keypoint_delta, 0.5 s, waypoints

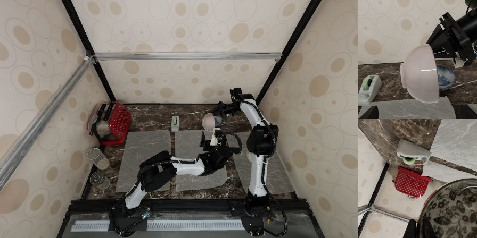R 198 694 606, -84 54 11, 9 33 -94, 6. L 179 684 451, -1 9 100, 100 6 0, 87. Camera 881, 0 77 63, 100 0 0

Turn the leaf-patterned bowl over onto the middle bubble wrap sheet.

R500492497497496491495492502 L502505500503503501494499500
